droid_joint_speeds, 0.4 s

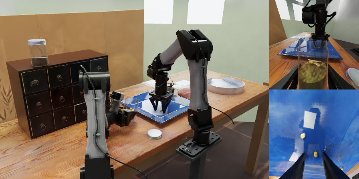R joints -15 101 63 -51 0 64, 290 -313 25, 0 0 -100, -98 -19 0, 45. L joints -34 132 50 82 52 -1, 313 -128 69, 6 -100 -2, -100 -6 2, 63. Camera -430 494 559, 70 -62 -37, -66 -75 0

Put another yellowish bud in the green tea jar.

[0.00, 0.01, 0.01, -0.01, 0.01, 0.00, 0.54, 0.00, 0.00, 0.00, 0.00, 0.00, 0.00, 0.76]
